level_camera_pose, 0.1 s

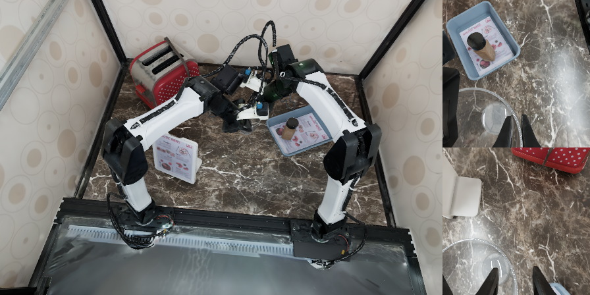R 105 681 520, -58 80 13, 34 10 93, 36. L 96 684 434, 64 77 -2, -16 10 -98, 8. Camera 897, 1 89 46, 100 -1 0
R526670380442580513534510593036 L524671358564577498484510402008

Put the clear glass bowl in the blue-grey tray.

L524671358564577498484510402000
